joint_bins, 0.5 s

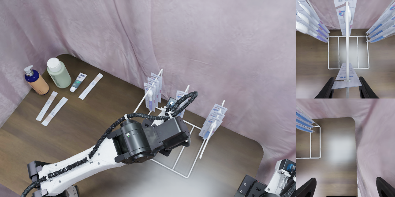R joints -14 78 99 -84 -7 -10, 277 -275 299, 46 2 -89, -2 -100 -3, 94. L joints -42 94 110 -79 -21 -36, 309 35 293, 55 -1 -84, -2 -100 -1, 40. Camera 64 -43 1063, 38 20 -91, 46 -89 0

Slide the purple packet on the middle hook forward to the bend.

134 130 135 130 130 134 242 129 129 131 126 130 128 211
